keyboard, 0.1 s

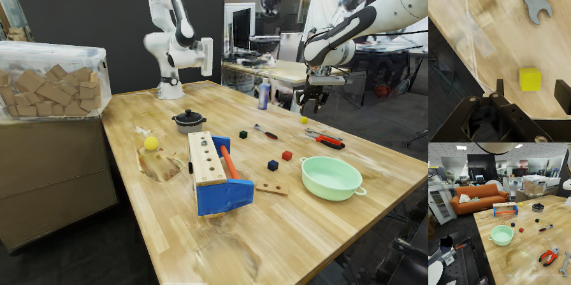R 441 367 938, -1 100 -2, -100 -1 3, 62. Camera 426, -1 49 87, 100 1 0

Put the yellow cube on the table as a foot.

> x1
